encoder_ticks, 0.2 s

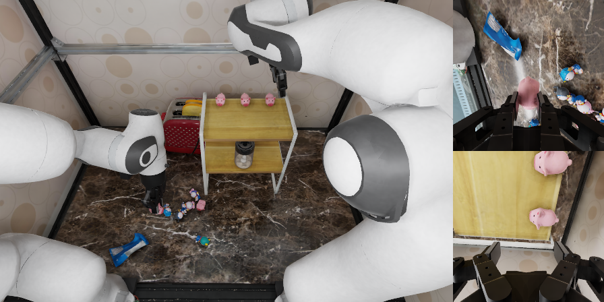R joints 18 -4 -2 -106 -15 99 -123, 530 -224 419, 3 -25 -97, 99 11 0, 71. L joints -13 -20 -15 -161 -13 123 -141, 245 163 153, -31 4 -95, 93 -18 -32, 23. Camera -137 -69 892, 64 1 -77, 2 -100 0
2251,2002,2022,847,1878,3178,647,71,1901,1822,1883,218,1905,3450,441,23

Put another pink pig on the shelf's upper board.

2232,1878,1993,720,1899,3219,588,71,1915,1838,1906,343,1925,3310,467,0
